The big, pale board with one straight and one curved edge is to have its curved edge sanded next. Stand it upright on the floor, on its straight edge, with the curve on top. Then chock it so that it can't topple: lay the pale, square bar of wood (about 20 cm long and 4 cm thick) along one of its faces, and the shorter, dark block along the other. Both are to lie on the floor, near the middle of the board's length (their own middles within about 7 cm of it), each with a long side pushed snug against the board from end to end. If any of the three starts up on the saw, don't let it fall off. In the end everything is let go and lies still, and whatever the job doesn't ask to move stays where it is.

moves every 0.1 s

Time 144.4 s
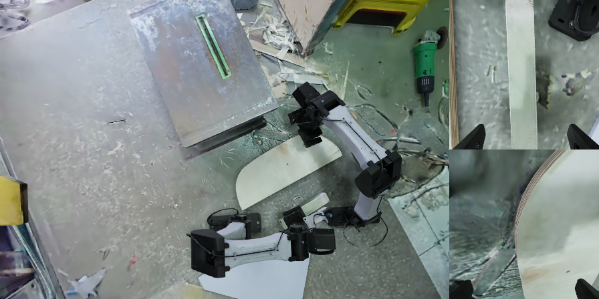C584 R576753288492597478541483410094 L574746211531594515548498412078

R513503479490499493500 L504498505503497500500
R512503479490499493500 L504498505503498500500
R512503479490499493500 L504498505503498499500
R512503479490499493500 L503498505503498499500
R512503479490499493500 L503498505503498499500
R512503479490499493500 L503498505503498499500
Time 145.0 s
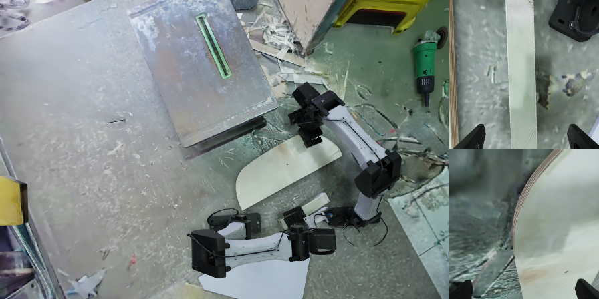C584 R576753287493597476540481411094 L574745211531594515548498412078

R512502481491500494500 L503498505503498499500
R510501484493500495500 L503498505503498499500
R507500488495500496500 L503498504502498499500
R505499492496500497500 L503498503
R505499493497500498500 L503499502
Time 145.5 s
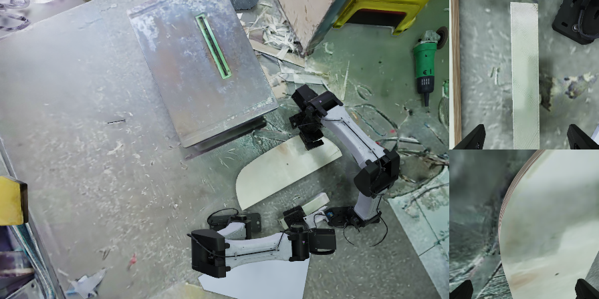C584 R578753284496596472540476412094 L574745212531594517549500413078

R505499493497500498500 L503499501
R504499494498500498500 L503499501
R504499494498500498500 L503499501
R504499494498500498500 L503499501
R504499494497500498500 L503499501
R504499494497500499500 L503500501
R504499494 L502500501
R503499495
R503499495 L502499500
R503499496
R503499496
R503502496 L507513503
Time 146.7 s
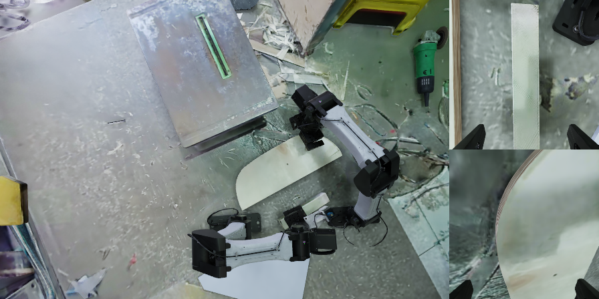C584 R578753284497596471540475412094 L574745212531594517550500413077

R503505496 L513527506
R503506496 L514535507
R502508497 L512540508500500501500
R500510499 L513538506
R500512500 L512536504
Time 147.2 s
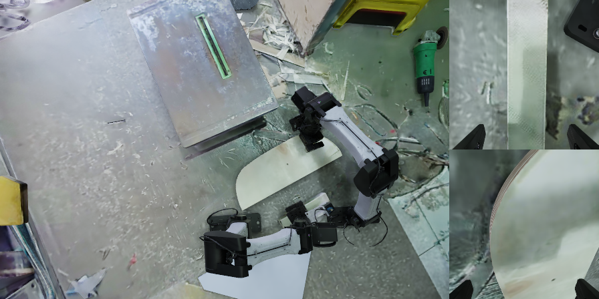C584 R579756282498595469540473412094 L579758215528594518552501414077

R500513501 L508535502500502497500
R500513501 L506525501500502497500
R500513501 L504518501500502497500
R500513501 L503510500
R500512501 L500508500
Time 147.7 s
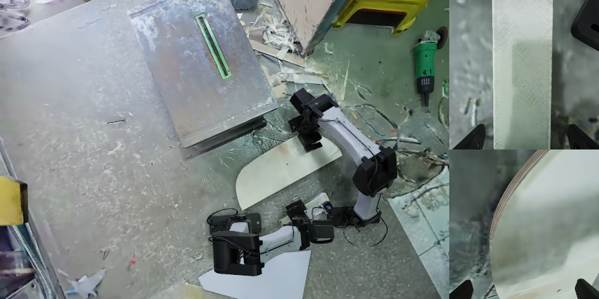C584 R579760282498595469540472412094 L581765215531593519551500414077

R500511501 L497507500500501501460
R499510501 L495508500500501502460
R500509501 L489503496500509502460
R500509500 L484498490499518502462
R500509500 L480497486499525502464
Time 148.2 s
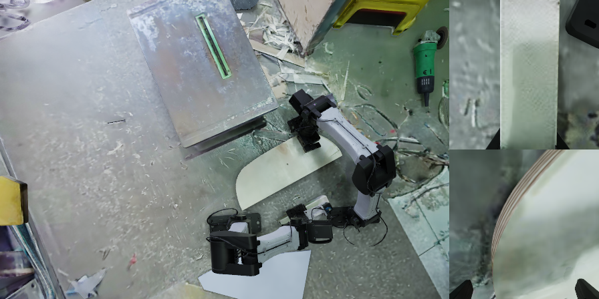C584 R579763282498595470540473412094 L580764214533593517545501411036

R500508500 L479496485499528502464
R499504496501501502500 L479503485499530502464
R498500492502502504500 L478510484499531503490
R506497481498504502500 L480513485499526502490
R513496471493505500500 L485512486498522501490
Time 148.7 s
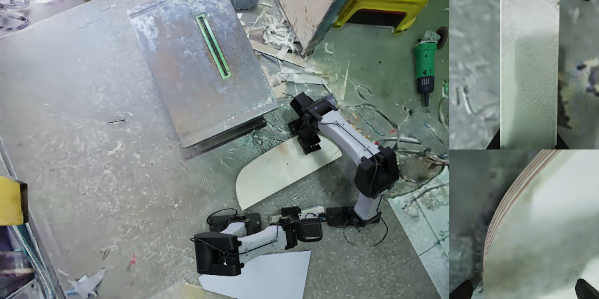C584 R580765280496595470539474412094 L574765211535593508517502401036

R515496472492506500500 L492509490498515500490
R514496476493507501500 L494509491498511501490
R515496475493508502500 L495509492498508501490
R518496470492509501500 L494509494498506501490
R521495465490510501500 L494508495498505501526
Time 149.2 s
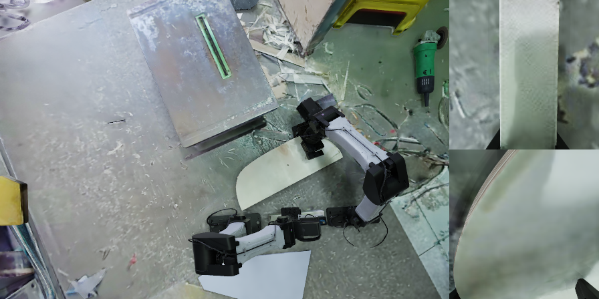C584 R582765276489595472536478409095 L574765210537593505508502400037

R522495463489510500500 L494509495498504501526
R521495463489510500500 L493493496498503501524
R519495464489509500500 L493477496498503501500
R517495467489508500500 L494471496498503501500
R516495468489508500500 L494464497498503501500
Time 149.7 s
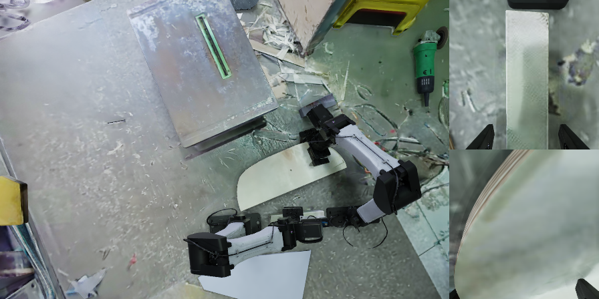C584 R586765270482594472529478407095 L574758210539592505507502400061

R516495466490508500500 L489465496498502503500
R516495467490507499500 L486473496497502505500
R517494464489507499500 L484482510495502500507
R516495465489508500500 L481493524492502497507
R515495466489507500500 L482499522493503497500
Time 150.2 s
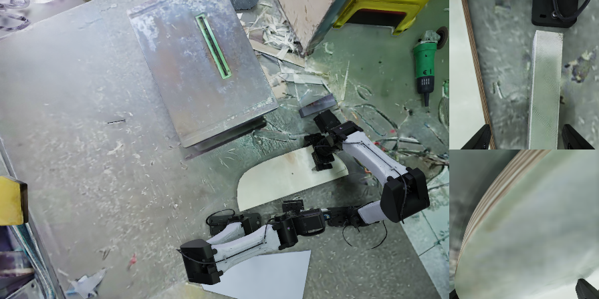C584 R590765266477593473524478405095 L572747218542591506515499401068

R514495466489507500500 L486504517492507494510
R513495467489507500500 L489509516490510492510
R514495466489507500500 L488511525489508489505
R514495464489507500500 L492510526489510487509
R513495464489507501500 L497508524490512484509
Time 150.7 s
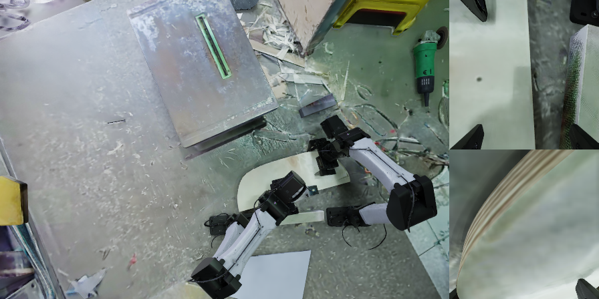C584 R593765261473592473519478404095 L565750233547588498519487403083

R512495464489507501500 L501505525491512482505
R511495465489507501500 L503499528493511479510
R511495465489507501500 L505494533495510478510
R511495465489507502500 L505493534496509478505
R509495468489506501500 L506493519498508482500
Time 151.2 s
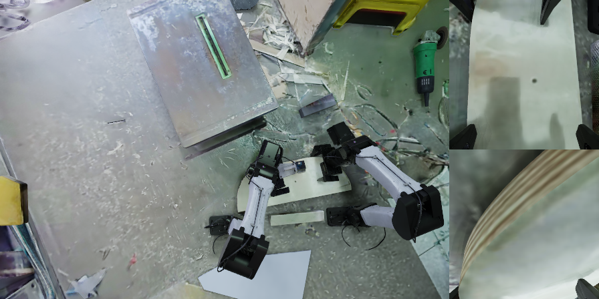C584 R595765256468591474514478404095 L561754249560579487514474405094

R508495468489506501500 L507492503499508486500
R508495466490507502500 L508491492499507489500
R509495464490507502500 L507491492498505491500
R509495463489507502500 L506493492497504493500
R507495466489506502500 L505494491497503494500
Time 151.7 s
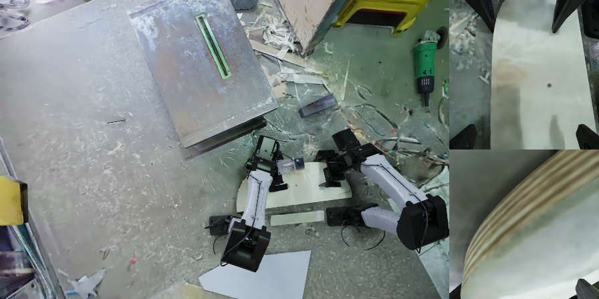C584 R597765251464590476509478403095 L562753251564576487508476403094

R507495467489506502500 L505495491496502494500
R507495467488505501500 L505495490496502494500
R507495467488504500500 L505495491496502494500
R508496466486502499500 L504496491496502495500
R509497464484501497500 L504496491496502495500
